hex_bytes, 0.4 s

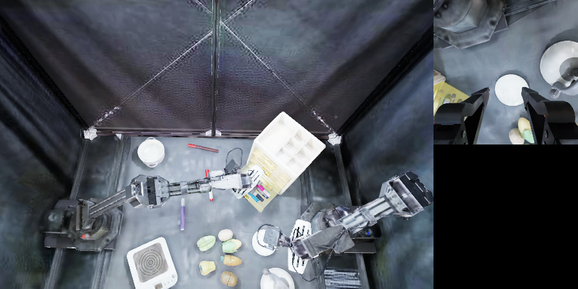R 289 941 84, 10 99 11, -28 13 -95, 42. L 201 1075 339, 47 85 23, -62 51 -60, 13. Camera 1134, 2 90 44, 100 -3 0

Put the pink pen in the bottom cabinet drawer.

8008008008008008005327FD7F87FE7FE7FC80C9B3
